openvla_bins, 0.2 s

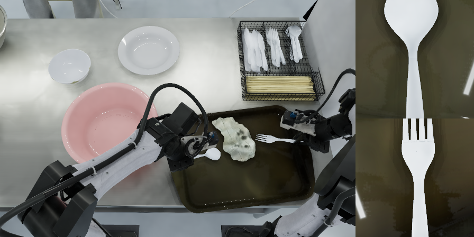R 360 66 828, -35 32 88, 31 -85 43, 11. L 25 114 812, 33 34 88, 27 86 -44, 13. Camera 846, -1 -44 -90

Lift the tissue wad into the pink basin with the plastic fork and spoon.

128 128 128 128 128 128 0 129 127 127 128 128 128 0
